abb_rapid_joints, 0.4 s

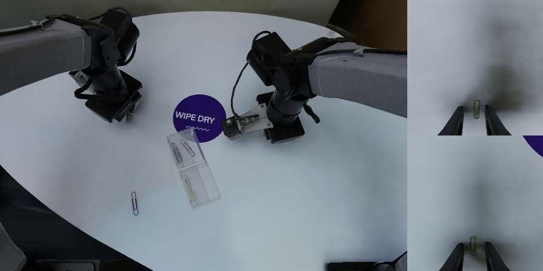R joints 30 113 72 -49 1 -74, 300 -136 13, 0 -1 -100, 97 23 0, 27. L joints -20 117 78 -51 1 -76, 344 190 14, -1 0 -100, 83 -56 -1, 27. Camera 60 13 599, 37 0 -93, 0 -100 0
T_ROB_R: MoveAbsJ [29.7,112.7,71.8,-48.6,1.1,-73.9], vmax, fine, tool0;
T_ROB_R: g_MoveTo 26.9;
T_ROB_L: MoveAbsJ [-19.7,116.9,77.9,-51.2,1.0,-76.0], vmax, fine, tool0;
T_ROB_L: g_MoveTo 27.4;

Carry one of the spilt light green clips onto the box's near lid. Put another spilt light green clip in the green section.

T_ROB_R: MoveAbsJ [29.9,112.8,70.1,-46.8,1.0,-74.2], vmax, fine, tool0;
T_ROB_R: g_MoveTo 16.7;
T_ROB_L: MoveAbsJ [-19.7,117.4,77.8,-50.6,1.0,-76.0], vmax, fine, tool0;
T_ROB_L: g_MoveTo 16.4;
